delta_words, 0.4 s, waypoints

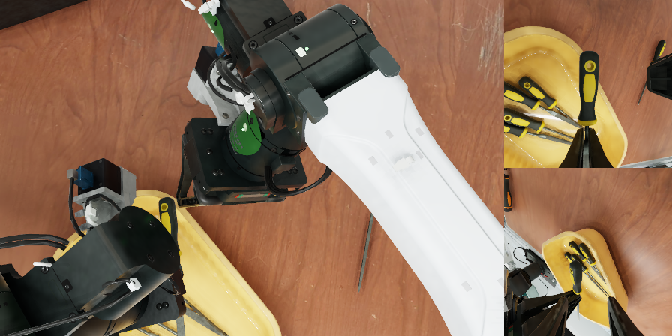R -46 621 157, -49 84 -22, 83 53 17, 41. L -82 651 88, 36 88 30, 89 -42 17, 6. Camera 756, 0 96 28, 100 0 0

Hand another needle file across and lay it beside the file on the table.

R left 19 down 11 near 7 tipleft 1 open 1 L right 10 up 10 away 2 tipaway 2 cw 3 tipright 4 close 6
